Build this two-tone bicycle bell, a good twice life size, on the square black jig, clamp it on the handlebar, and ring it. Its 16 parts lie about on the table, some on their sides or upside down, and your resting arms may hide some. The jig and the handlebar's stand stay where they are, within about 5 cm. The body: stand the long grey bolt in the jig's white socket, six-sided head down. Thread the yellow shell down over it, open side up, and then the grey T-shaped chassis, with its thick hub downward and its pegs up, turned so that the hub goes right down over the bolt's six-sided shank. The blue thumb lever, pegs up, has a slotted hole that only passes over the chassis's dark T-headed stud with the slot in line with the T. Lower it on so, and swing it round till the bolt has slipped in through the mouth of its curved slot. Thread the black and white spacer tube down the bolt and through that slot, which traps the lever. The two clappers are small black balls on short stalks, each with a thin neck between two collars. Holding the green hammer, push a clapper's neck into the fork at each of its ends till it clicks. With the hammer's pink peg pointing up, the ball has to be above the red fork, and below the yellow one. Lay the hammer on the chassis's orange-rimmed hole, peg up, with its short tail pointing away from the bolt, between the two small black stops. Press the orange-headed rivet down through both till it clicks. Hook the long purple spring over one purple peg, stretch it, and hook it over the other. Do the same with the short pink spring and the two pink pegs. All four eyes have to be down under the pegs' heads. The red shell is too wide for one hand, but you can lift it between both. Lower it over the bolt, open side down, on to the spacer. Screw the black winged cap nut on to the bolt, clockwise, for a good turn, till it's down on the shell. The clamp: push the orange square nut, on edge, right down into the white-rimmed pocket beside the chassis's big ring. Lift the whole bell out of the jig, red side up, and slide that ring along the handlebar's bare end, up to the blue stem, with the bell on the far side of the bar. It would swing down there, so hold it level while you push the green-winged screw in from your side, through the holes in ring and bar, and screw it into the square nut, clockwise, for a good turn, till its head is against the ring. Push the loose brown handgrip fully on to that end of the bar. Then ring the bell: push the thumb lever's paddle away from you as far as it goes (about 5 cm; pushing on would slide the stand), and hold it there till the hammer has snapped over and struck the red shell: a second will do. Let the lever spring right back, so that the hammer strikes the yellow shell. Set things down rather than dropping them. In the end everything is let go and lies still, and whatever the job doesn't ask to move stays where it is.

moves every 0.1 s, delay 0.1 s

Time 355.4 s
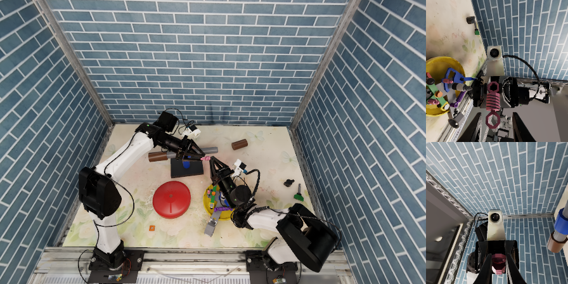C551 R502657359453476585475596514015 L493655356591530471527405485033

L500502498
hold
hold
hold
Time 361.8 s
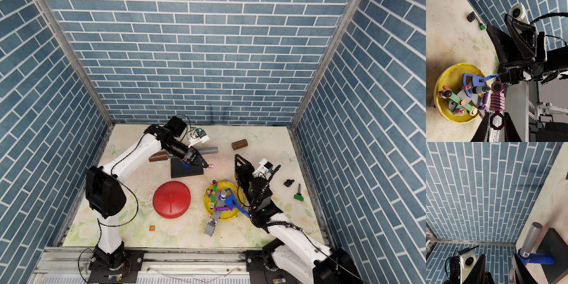C551 R530662364475504597515599500030 L497663352583545468520421442014

R533509522489510476500 L502537491524514506490
R533509523489510476500 L502538491523513506490
R535508523489511476500 L503535492525513505490
R536506523489512476500 L503531493526514504490
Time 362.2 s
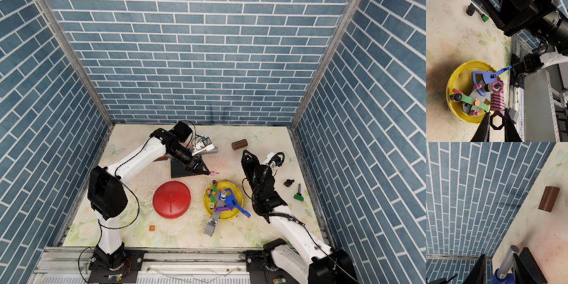C551 R540664371488518598536592487030 L499672349577555468513436424015

R527501515493509483500 L502526494527514503490
R517499508496506489500 L502522494528514503490
R510498502498503494500 L502521493529514503490
R508495502499503497500 L502519493529513502490
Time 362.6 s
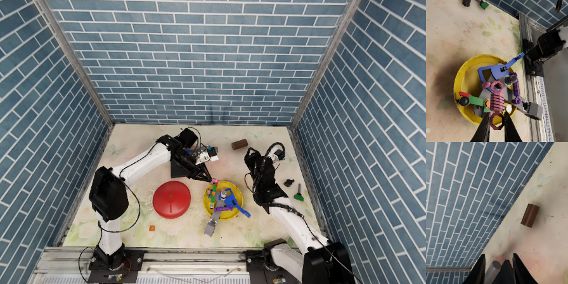C551 R546667375498527596550584478030 L501681347571564471503455411015

R507493503500503499500 L501518494528513502490
R507492503501503499500 L501516497525511502490
R506492503 L501513499522509501490
R504496502 L499509501516506501490
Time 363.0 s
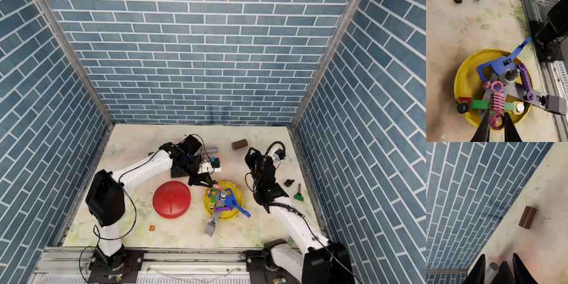C551 R547666375500527596551583477030 L502686344567571477492477403015

R502498501 L498507500514505501490
L499506500513505501490
L499507497513506501490
L499508496513506502490
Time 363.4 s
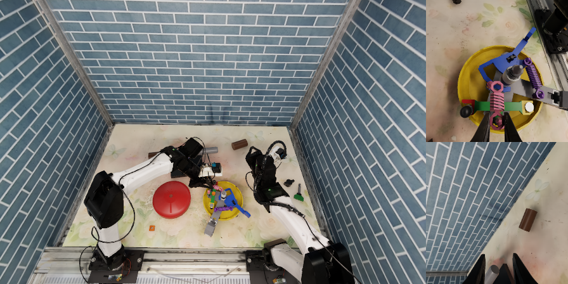C551 R548665376501527596551583477030 L503688344566573482486488402015

L499508496512506502490
L498505498510504501490
L497502499507502501490
L496500499505501501490
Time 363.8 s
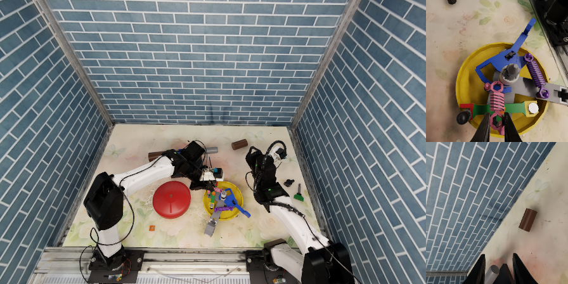C551 R548665376501527596551583477030 L504691344564575485481497402015

L496499499504501501490
L496500498503501501490
L496500498
L497500498
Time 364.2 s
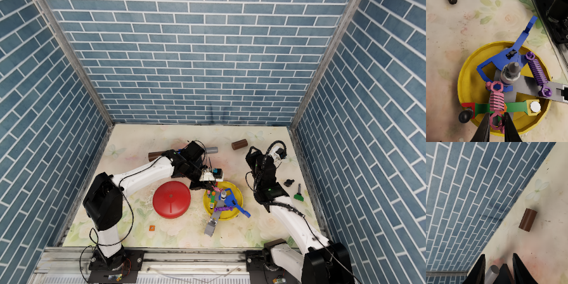C551 R548665376501527596551583477030 L504690344564576486481499402015

L498500498
L499501499
hold
hold
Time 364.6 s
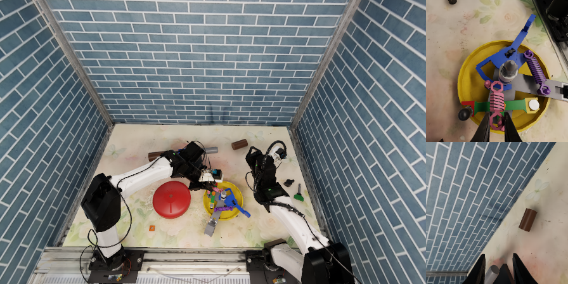C551 R548665376501527596551583477030 L503690343564576487480500402015

hold
L500501499499497500490
L501501499500494499490
L502501500500491499490
L504498502500489499490
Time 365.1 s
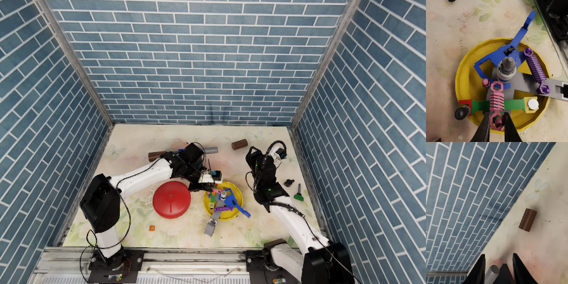C551 R548665376501527596551583477030 L502691342563577488482500402015

L506496505500488498490
L505497506500487498490
L504498505499487498490
L505498506499487498490
